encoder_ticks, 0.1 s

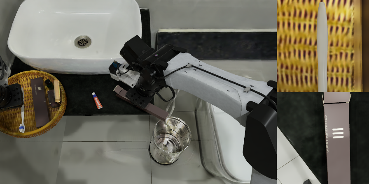R joints 42 114 91 -52 -3 -15, 322 -8 89, 15 22 -96, 84 -55 1, 42. L joints 13 90 56 -40 -1 -2, 312 384 63, 26 7 -96, 26 -97 0, 31. Camera 0 -2 701, 49 -1 -87, 0 -100 1
2524,3347,3088,1457,2011,1882,42,2194,3069,2680,1589,2038,2021,31

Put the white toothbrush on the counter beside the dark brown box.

2588,3292,2991,1614,2076,2051,42,2198,3093,2659,1623,2042,2019,32
